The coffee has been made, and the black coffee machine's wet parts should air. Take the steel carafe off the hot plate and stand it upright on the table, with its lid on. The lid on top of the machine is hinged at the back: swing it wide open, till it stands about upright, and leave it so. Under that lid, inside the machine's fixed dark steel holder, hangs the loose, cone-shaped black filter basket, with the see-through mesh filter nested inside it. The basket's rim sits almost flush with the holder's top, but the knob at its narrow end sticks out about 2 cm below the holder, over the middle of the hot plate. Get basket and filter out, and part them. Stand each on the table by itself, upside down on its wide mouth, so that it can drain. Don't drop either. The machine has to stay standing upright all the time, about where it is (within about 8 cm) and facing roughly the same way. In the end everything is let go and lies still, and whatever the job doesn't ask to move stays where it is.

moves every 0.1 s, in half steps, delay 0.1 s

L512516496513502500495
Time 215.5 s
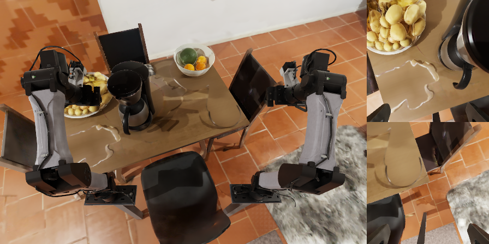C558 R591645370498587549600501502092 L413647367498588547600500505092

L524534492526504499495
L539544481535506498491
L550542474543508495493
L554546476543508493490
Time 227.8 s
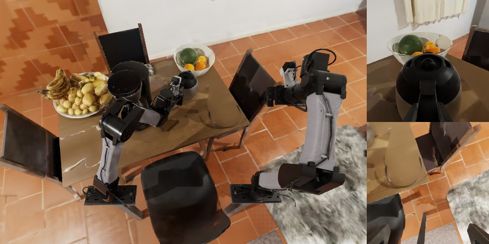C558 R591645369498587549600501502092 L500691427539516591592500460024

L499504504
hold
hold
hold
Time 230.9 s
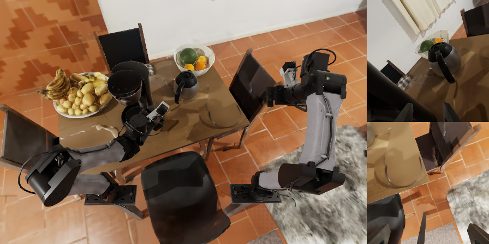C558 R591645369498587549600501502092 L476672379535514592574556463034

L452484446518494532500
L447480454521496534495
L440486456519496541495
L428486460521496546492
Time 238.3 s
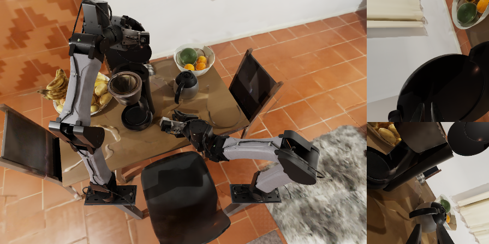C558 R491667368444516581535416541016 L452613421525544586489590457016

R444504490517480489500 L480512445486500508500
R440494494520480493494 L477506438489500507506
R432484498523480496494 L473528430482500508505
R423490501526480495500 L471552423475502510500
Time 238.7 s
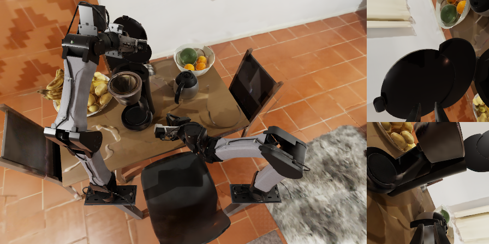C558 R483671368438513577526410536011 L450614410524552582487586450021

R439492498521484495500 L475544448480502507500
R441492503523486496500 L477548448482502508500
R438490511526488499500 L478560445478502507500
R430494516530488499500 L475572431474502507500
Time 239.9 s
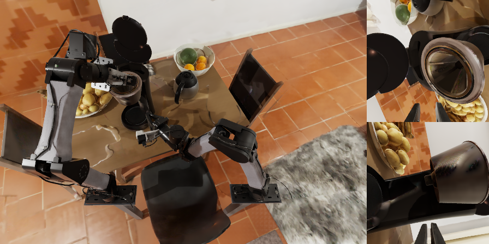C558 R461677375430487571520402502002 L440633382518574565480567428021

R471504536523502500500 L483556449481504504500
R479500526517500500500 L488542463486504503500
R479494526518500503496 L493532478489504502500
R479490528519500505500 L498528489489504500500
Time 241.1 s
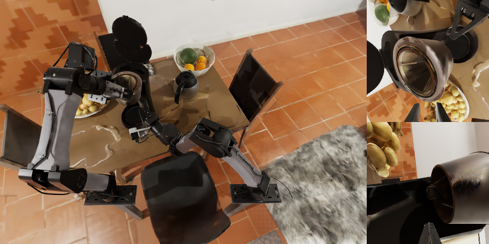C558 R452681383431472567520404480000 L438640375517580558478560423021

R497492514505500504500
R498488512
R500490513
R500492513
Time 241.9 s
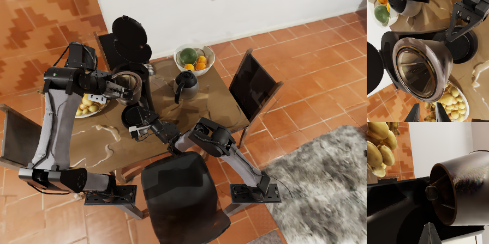C558 R452680384432470566521405478000 L438640375517580557478560423021

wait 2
R477496515
R455492530
R442492540
R447494540501500503500
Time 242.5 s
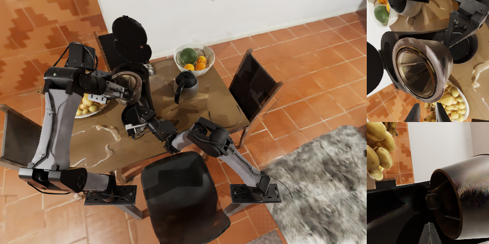C558 R446678388432469566522405478000 L438640375517580557478560423021

R466498528
R474502524503500503500
R474500524503500503500
R480502518
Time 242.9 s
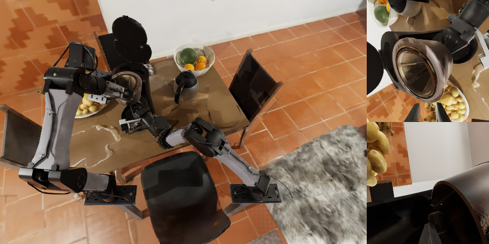C558 R440677393433464565525407475000 L438640375517580557478560423021

R489498511
R496492505
R497480501
R497470501
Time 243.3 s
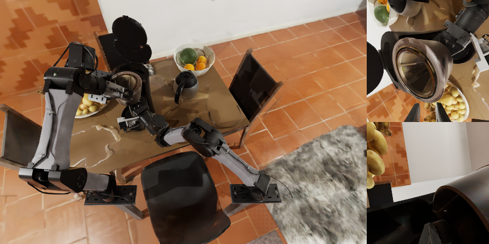C558 R439677394433465565525406475000 L438640375517580557478560423021

R500458500
R502442501
R503436499
R505432498504500506500
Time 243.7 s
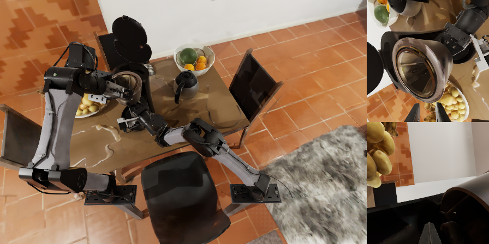C558 R438680395432469566521405477000 L438640375517580557478560423021

R508428497505500508500
R508428497505500508500
R508430497505500508500
R507432498505500508500
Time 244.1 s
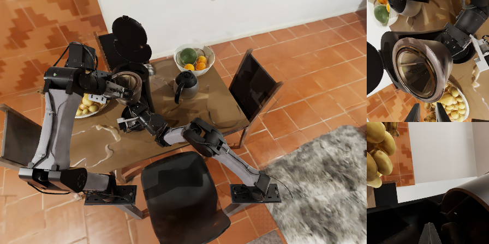C558 R438679395432468566522405477000 L438640375517580557478560423021

R507440498504500506500
R505462498
R503478497
R501496498
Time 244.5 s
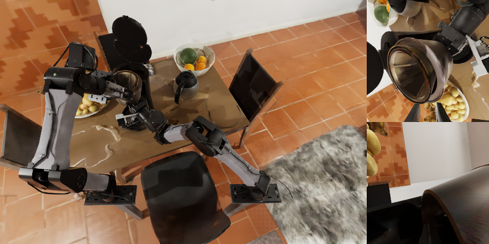C558 R438671395433465565524406475000 L438640375517580557478560423021

R501504498
R501504498
R501504498
R501504498
R501504498
hold
L504512506497500501500
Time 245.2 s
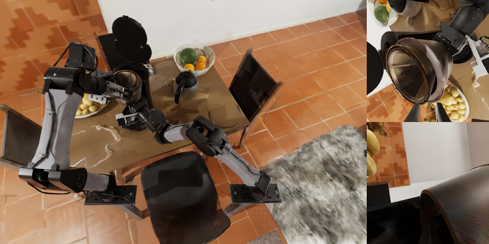C558 R439671395433466565524406475000 L438640375517580557478560423021

L508522512492500503500
L511528517490500505500
L511528515492498505500
L511520511
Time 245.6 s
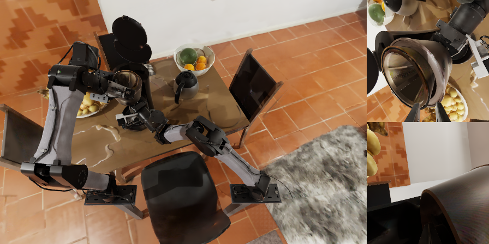C558 R439671395432466565524406475000 L439644377515583554477556420021

L508516507
L507516511
L507518511
L509518510
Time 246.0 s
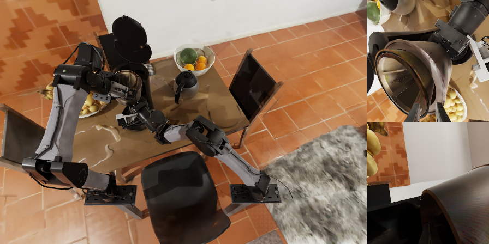C558 R439671395432466565524406475000 L439646379514583554477556420021

L510516508
L509512505
L507506505
L507506503
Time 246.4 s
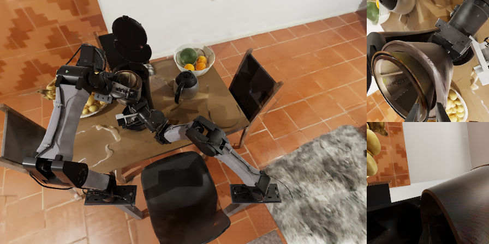C558 R439671395432466565524406475000 L439647379514583554477555420021

L507504503
L507504503
L507504503
L506504502
L502504501
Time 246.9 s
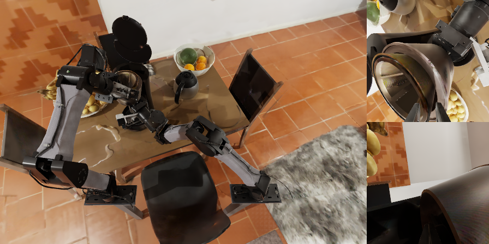C558 R439671395432466565524406475000 L440648380514583554477555420021

hold
hold
hold
hold
L500500500500502500479
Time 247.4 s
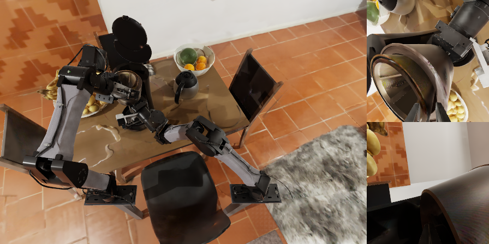C558 R439671395432466565524406475000 L440648380514583553477555420021

L500500500500502500479
L500500500500502500489
L500500500500502500489
L500500500500502500489
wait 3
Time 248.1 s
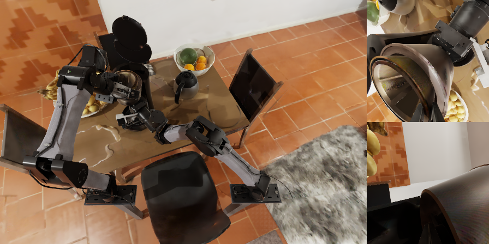C558 R439671395433466565524406475000 L440648380514583554477555420011

hold
R515514484494500493500 L503474499
R531528469488500487500 L503450499
R547528454483500483500 L500426496510500495490
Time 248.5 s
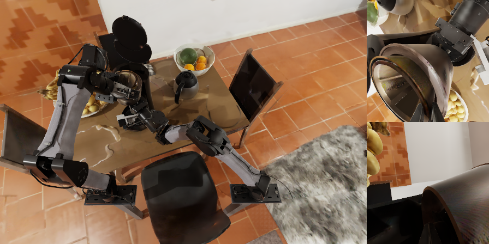C558 R441673393431470566520405478000 L440647379513585550476552418011

R554522448480502484500 L497410492522500493490
R547516449481502488500 L496416488522500493490
R545510444477502493514 L491412479529500492490
R549514444471502493506 L488404474536500490490
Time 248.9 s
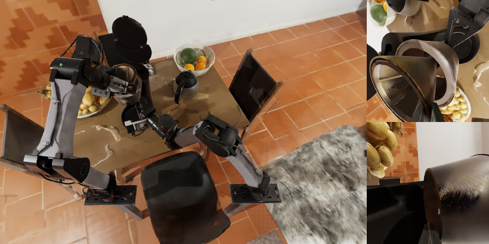C558 R451673385429481568513402485003 L439638379516582556477558422011

R550514448470504495500 L488402470538500489490
R552498447470504501500 L495420474531502492490
R551496451468506505506 L498444482519502494490
R547498454468506505506 L501464492512502496490
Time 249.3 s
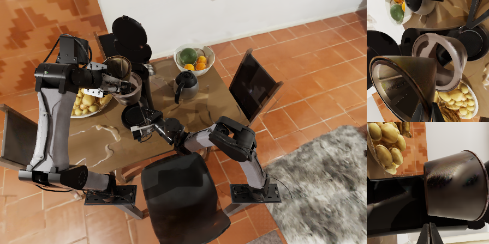C558 R460671375429492570510400499004 L438629376518573565479568430011

R531504469474506505500 L500470496510500497490
R524510475477506504500 L500472496510500497490
R523518479478506502500 L500472496510500497490
R522520476478504500500 L498476495509500499490
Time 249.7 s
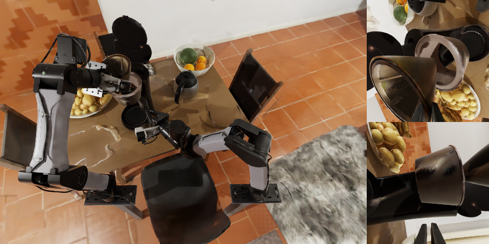C558 R465668370431497572513401509006 L438628376519572566480569431011

R519514479482504502500 L500482496507500498490
R515514482485504501500 L500486496
R512520485485504499500 L500490496
R510522485485502499500 L499496497
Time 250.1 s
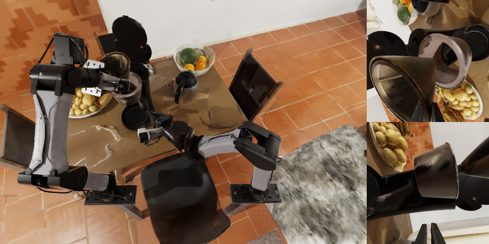C558 R469666367431500573515402514006 L438626375520570568480571433011

R509522486487502500500
R510520485487502500500
R507522488488502498500 L500504500
R501524492491502496500 L500504500
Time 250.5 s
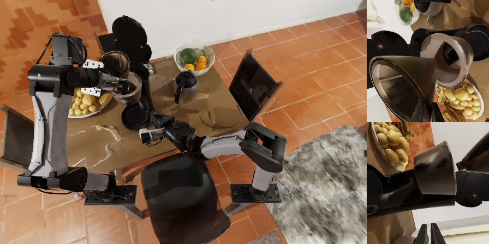C558 R471665366431502573516403518006 L438625375520570569480572433011

R498526495493502497500 L500504500
R497530497493502495500 L500504500
R497530497493502495500 L500504500
R497530497494502493500 L500504500
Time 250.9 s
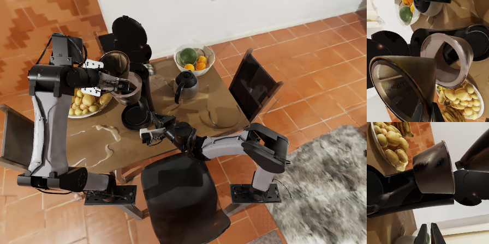C558 R471665365432502573517403519006 L438625375520570569480572433011

R497526497496502494500
R496522499 L500504500
R497520501
R497518501
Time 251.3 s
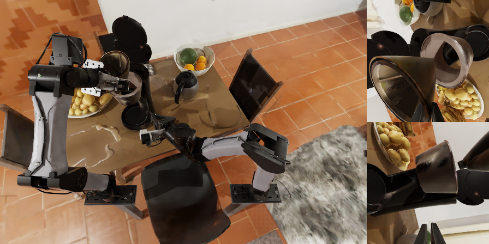C558 R471666365432503574516403520006 L438625375520570569480572433011

R497518501
R497514501
R498510499
hold
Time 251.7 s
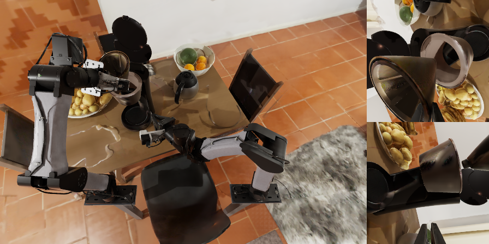C558 R471668365433505574515403520006 L438625375520570569480572433011

hold
hold
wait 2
R529498498493500506505 L513500499499494491490
R560498495488498510505 L527500495500488483490
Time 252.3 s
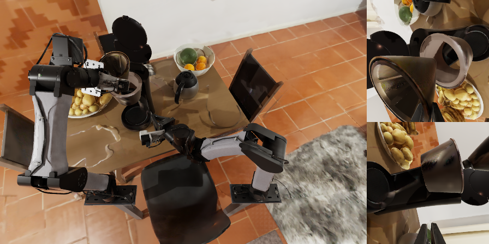C558 R471670365433507574514403521009 L438626375520570569481571433011

R572486495486498514500 L532498495501484479490
R578456497486498525500 L534496489501480475490
R583452501486498527500 L531494490502476473490
R590464500482498525500 L533496491501474470490
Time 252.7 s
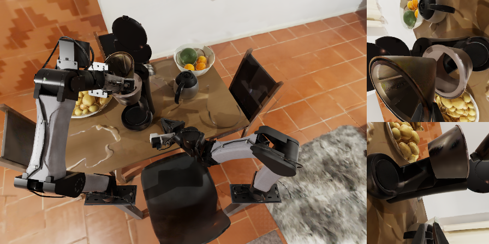C558 R484672362432510573517406529011 L445626374524567571492574433011

R562470500486498520500 L521498495498478476490
R560468499487496523500 L521500495498476476490
R569474498485496522500 L525500497499476474490
R586476498483496523500 L532500495498474471490
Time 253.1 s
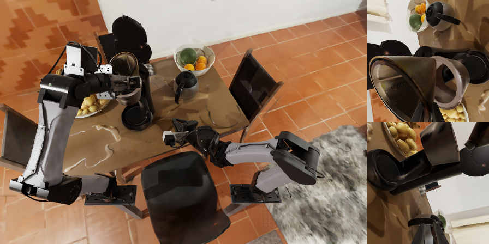C558 R496672362432513572523410538011 L450626373527563573507574433011

R559468497488496521500 L519496496500478478490
R557470502486494525505 L519498501498478476490
R565478510481494523505 L523500502499478474490
R582482516477496526500 L532504501499476470490
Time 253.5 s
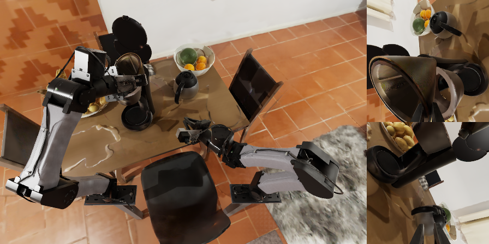C558 R508671363432515572530416545015 L455626373529560574521572434011

R554472505484494524500 L522502500498480478490
R549476506484490524500 L519502501498478476490
R557486513481490523500 L523500502500476472490
R574486519477492526500 L532504501499476470490
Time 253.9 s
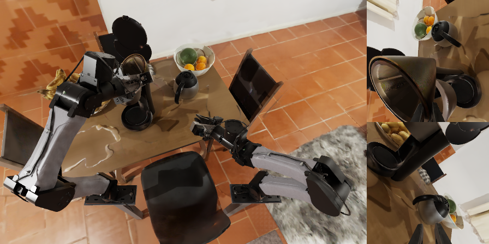C558 R520670367432516572539425553015 L461627373532557576534568435011

R543480505485490522500 L517502500498480478490
R537482503483486523500 L518502503497478475490
R546488513478488524505 L526502505499478470490
R557486519476492523505 L530504505499478468490
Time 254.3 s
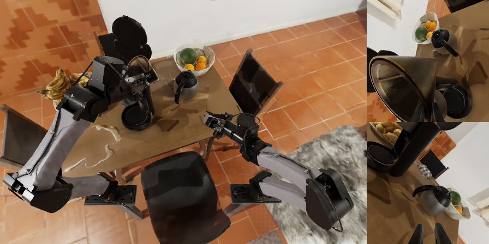C558 R530671372432518571546436561018 L467629373534553577547561437011

R551482524475488527500 L532510506496476464490
R549476534473488531500 L536512507495474462490
R534468530481488527500 L528508506496478466490
R532460534480488529500 L529512509494476464490
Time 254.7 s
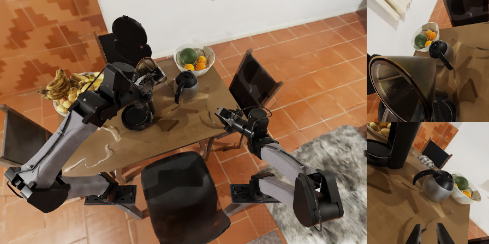C558 R541675378431523569554454570020 L474631373538549579562550439011

R538460540478490530500 L536512512494476459490
R532462535484492524500 L528510506495480468490
R527466536482492525506 L531518509492480465490
R527470542477494528506 L537522516492478459490
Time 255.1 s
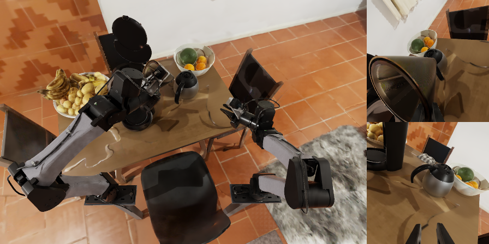C558 R546676383428525564558471576023 L481633374541543581574537443011

R535474556470498529505 L547532518490478453490
R535476556469500531500 L551540519486478452490
R529476554469500531500 L552546520484478451490
R524478550467502530500 L551546519482480451490
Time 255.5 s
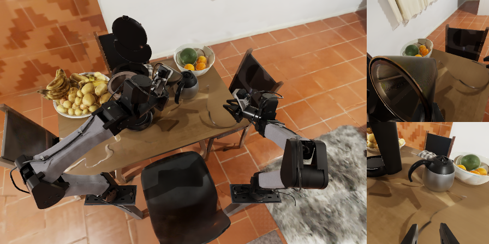C558 R552679392426528561563497578027 L490637377545534582584514448011

R519480546467502530505 L548548520482480451490
R517480545468504528505 L545550521482482451490
R516482542466506528500 L545554521480484450490
R512484541466506528500 L545558521480486450490
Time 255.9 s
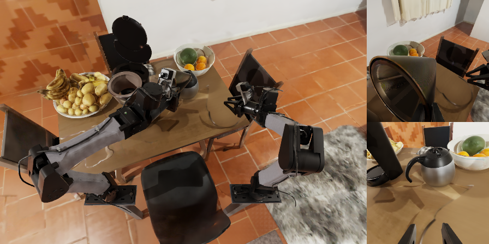C558 R553683398424532556564524573031 L499643380549526583587487453011

R510482536466508528500 L546558520479488449490
R509484533464510527500 L547562518478488451490
R506484530464510527506 L544564519478490451490
R506482530465510525506 L544566519478492451490
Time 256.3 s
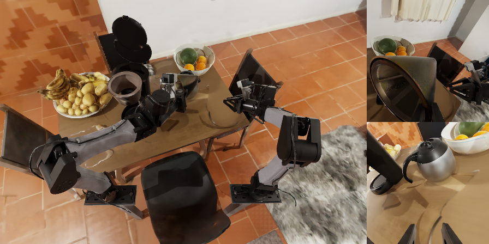C558 R554686402423536552563547561034 L507650383552518583581460458011

R503482527465510525505 L540568517476492450490
R500478523465512525500 L543570516476494450490
R499476521465512525500 L541572516475498452490
R499478521463512524500 L539576515475498452490
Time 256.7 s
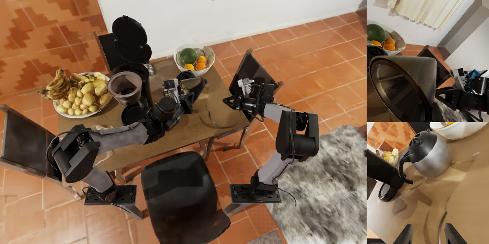C558 R554689403422540549561567542039 L513658387555509583567436463011

R501474520478508518500 L537578514473500451490
R500470517493504512500 L536580512473502451490
R501466515502500507500 L537582510473506453490
R501466515507498505500 L538584508473508453490
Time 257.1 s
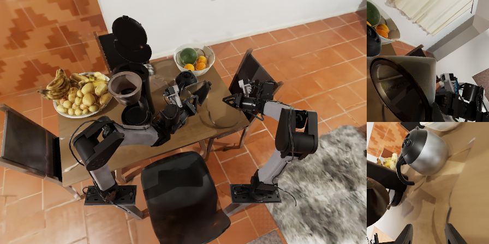C558 R554690404422541547558576530039 L518668390556502583547417470011

R501466515509498504500 L536586507473508453490
R501466515509498504500 L531588508471510453490
R500472513507498503500 L528584506471510457490
R499480508507498503500 L524574505474510460490
